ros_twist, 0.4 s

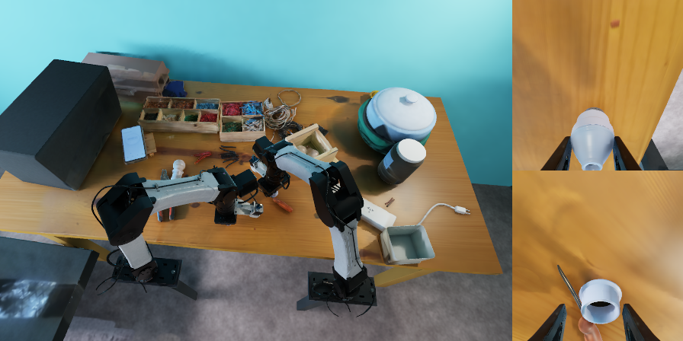R 316 -72 27, -1 1 -100, 71 -70 -1, 53. L 185 73 58, 0 1 -100, -100 -6 0, 38. Camera -133 -33 935, 50 3 -86, 8 -100 2

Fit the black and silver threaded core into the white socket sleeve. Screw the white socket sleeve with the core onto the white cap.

right_twist: {linear: {x: 0.000, y: -0.001, z: 0.000}, angular: {x: 0.00, y: 0.00, z: 0.00}}
right_gripper: {position: 0.054}
left_twist: {linear: {x: -0.001, y: 0.001, z: -0.026}, angular: {x: 0.00, y: 0.00, z: 0.00}}
left_gripper: {position: 0.033}
